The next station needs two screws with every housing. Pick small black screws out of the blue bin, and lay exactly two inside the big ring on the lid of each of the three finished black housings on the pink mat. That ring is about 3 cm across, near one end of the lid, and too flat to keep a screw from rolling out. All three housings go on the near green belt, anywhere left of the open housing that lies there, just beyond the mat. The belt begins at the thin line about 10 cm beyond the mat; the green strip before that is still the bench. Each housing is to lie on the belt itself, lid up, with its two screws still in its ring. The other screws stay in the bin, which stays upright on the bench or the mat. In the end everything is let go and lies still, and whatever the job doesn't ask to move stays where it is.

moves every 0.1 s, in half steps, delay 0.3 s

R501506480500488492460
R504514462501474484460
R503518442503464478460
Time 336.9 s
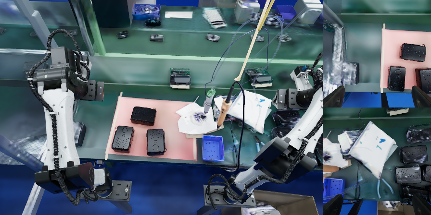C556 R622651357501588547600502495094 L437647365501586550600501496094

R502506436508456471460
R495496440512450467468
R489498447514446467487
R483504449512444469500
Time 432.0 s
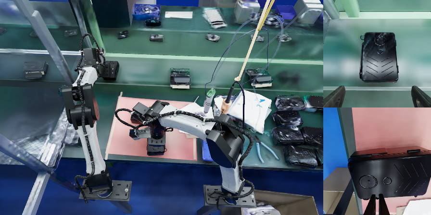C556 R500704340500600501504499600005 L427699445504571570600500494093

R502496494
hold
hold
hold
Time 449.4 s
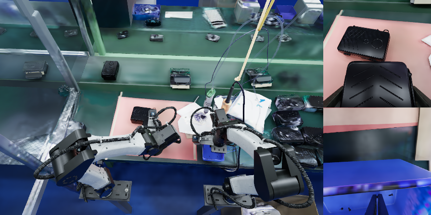C556 R567721342502599514511486598003 L492701357489566574599507509089

R498504500 L510456602511514483500
R498504500 L521458583511514485500
R498504500 L525456587511516485500
R498504502 L523456595511516483500
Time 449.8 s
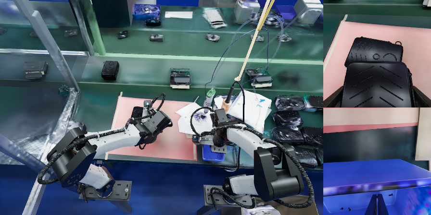C556 R567721342502599514511486598003 L486701367487568572599509509089

R498504500 L510456612513512483500
R498504500 L515456591513512485500
R498504500 L517454591513514485500
R498504500 L515454597513516485500
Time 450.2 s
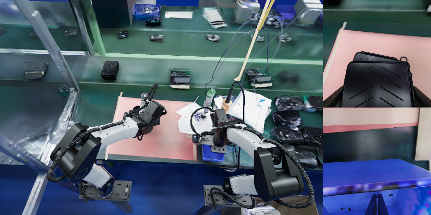C556 R567721342502599514511486598003 L484701376489569572599509507089

R498504500 L506454614515514485500
R498504500 L509454596515512485500
R498504500 L511454596517514487500
R498504500 L508454600515514487500
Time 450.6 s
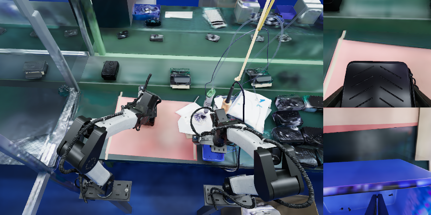C556 R567721342502599514511486598003 L480702388490570571599508506088

R498504500 L500454616517514487500
R498504500 L501454598517512487500
R498504500 L503454596517512489500
R498504500 L504454602517514489500
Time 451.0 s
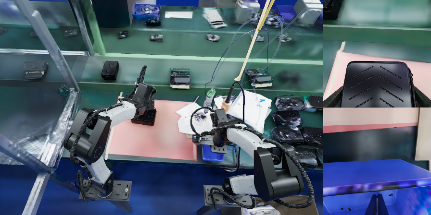C556 R567721342502599514511486598003 L477702399492571570600507505088

R498504500 L497456618517514489500
R498504500 L495454598518512491500
R498504500 L495454596518512491500
R498504500 L498452602520514491500
